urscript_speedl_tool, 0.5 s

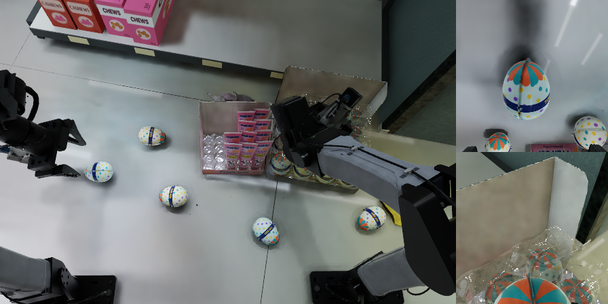R 279 656 369, 67 39 63, 68 -1 -73, 49. L -313 688 272, 40 92 1, -2 -1 100, 74. Camera 785, 3 92 39, 100 -3 0

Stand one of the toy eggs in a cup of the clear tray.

speedl(in_tool([0.000, 0.001, 0.000, 0.00, 0.00, 0.00]), a=5) # right
rq_move(72) # right
speedl(in_tool([0.000, 0.000, 0.000, 0.00, 0.00, 0.00]), a=5) # left
rq_move(50) # left
